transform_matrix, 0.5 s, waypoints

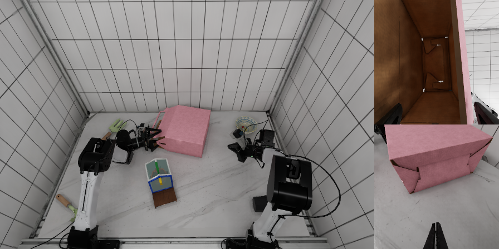R 410 -266 107, 54 68 -50, 79 -61 2, 0. L 503 88 71, 31 -95 -1, -2 -2 100, 90. Camera -130 -64 898, 66 1 -75, 0 -100 -1
right matrix: 0.287 0.793 0.537 0.410 0.409 -0.608 0.680 -0.266 0.866 0.025 -0.499 0.107; gripper: 0.000
left matrix: 0.951 -0.021 0.307 0.503 0.307 -0.021 -0.951 0.088 0.027 1.000 -0.013 0.071; gripper: 0.090

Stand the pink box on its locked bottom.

right matrix: 0.287 0.793 0.537 0.410 0.408 -0.609 0.680 -0.266 0.867 0.024 -0.498 0.108
left matrix: 0.936 -0.021 0.351 0.512 0.351 0.000 -0.936 0.093 0.020 1.000 0.008 0.090; gripper: 0.091
